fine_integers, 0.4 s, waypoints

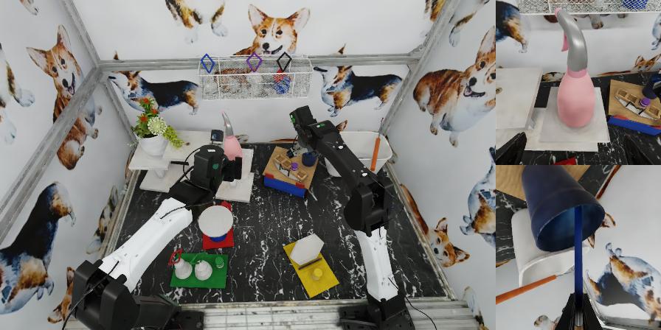R 552 -216 216, 60 -49 -63, 80 41 45, 7. L 401 136 303, 91 -16 -39, -18 -98 0, 91. Camera -129 67 884, 65 -1 -76, -3 -100 -1
55183,-21641,21562,13557,18020,-337,697,40145,13646,30341,25295,-2282,16748,9064

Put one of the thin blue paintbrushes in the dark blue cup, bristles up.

55062,-21217,18720,13235,18247,-903,0,40213,13648,30320,25337,-2277,16841,9080
